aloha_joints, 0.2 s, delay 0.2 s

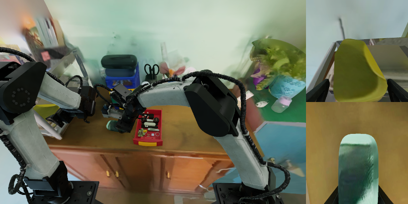R joints 57 133 102 -36 -10 -21, 265 154 27, 6 42 -91, 98 -18 -2, 46. L joints -2 107 42 0 -78 -64, 308 466 90, 12 97 -19, 99 -12 -1, 92. Camera -90 1 564, 70 2 -72, 2 -100 -1
[-0.031, 1.866, 0.740, 0.000, -1.361, -1.110, 0.98, 0.996, 2.327, 1.772, -0.622, -0.180, -0.358, 0.49]

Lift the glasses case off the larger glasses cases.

[-0.082, 1.849, 0.754, -0.149, -1.370, -1.228, 0.99, 0.917, 2.148, 1.809, -0.831, -0.311, -0.654, 0.01]
